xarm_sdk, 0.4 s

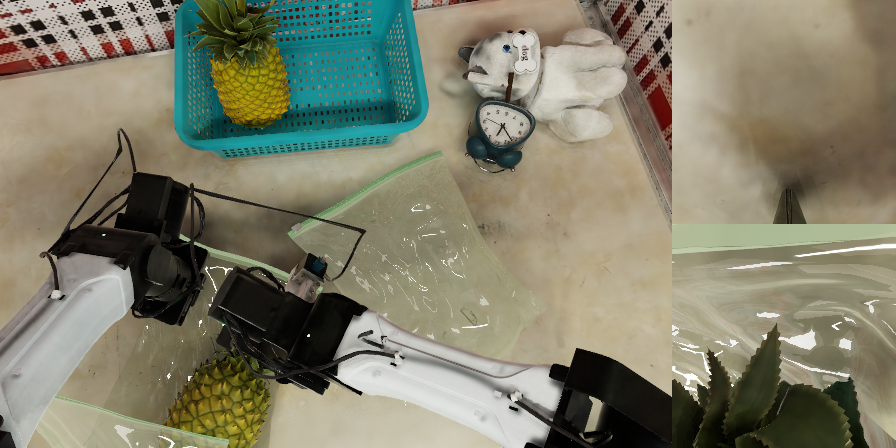R 262 84 35, 14 40 -91, -55 -73 -41, 80. L 361 173 15, 10 -4 -99, 84 -54 10, 0. Camera 156 -4 754, 33 -5 -94, -19 -98 -1
right.set_servo_cartesian([261.8, 84.4, 35.3, -155.8, 6.9, -34.1])
right.set_gripper_position(720)
left.set_servo_cartesian([361.2, 173.5, 14.5, 174.1, -1.0, 57.5])
left.set_gripper_position(0)

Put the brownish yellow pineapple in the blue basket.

right.set_servo_cartesian([262.2, 89.1, 33.1, -155.3, 6.5, -34.6])
right.set_gripper_position(715)
left.set_servo_cartesian([365.2, 172.9, -0.6, 174.2, -1.1, 56.6])
